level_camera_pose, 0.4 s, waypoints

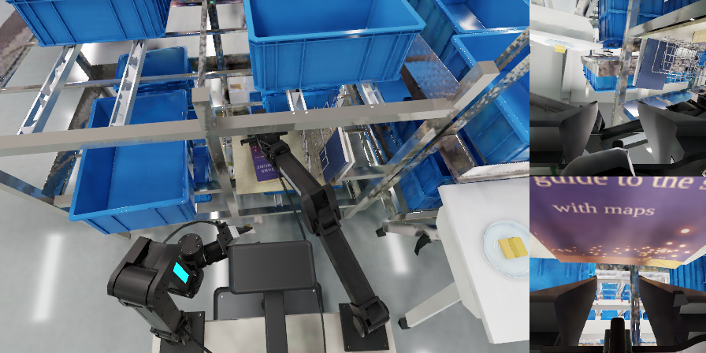R -11 964 587, -18 64 74, -97 0 -24, 40. L -34 865 166, 90 17 41, -43 14 89, 46. Camera 979, 0 92 38, 100 0 0
R497741397482564574403500476040 L492716291590517541457514589046

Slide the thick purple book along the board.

R498748397483565574403500477040 L492716291590517541457514589047
